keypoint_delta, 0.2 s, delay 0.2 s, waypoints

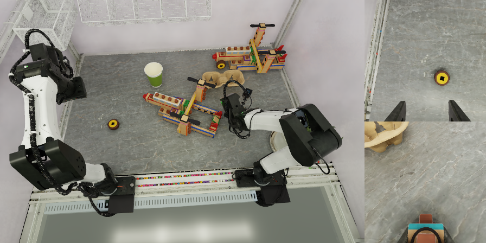R 245 800 484, 30 69 66, 89 4 -45, 31. L -399 602 437, -10 92 39, 97 0 26, 45. Camera 844, -2 88 47, 100 2 0

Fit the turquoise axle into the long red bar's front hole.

R500508499547467508492463535 L500499501504500500496500497
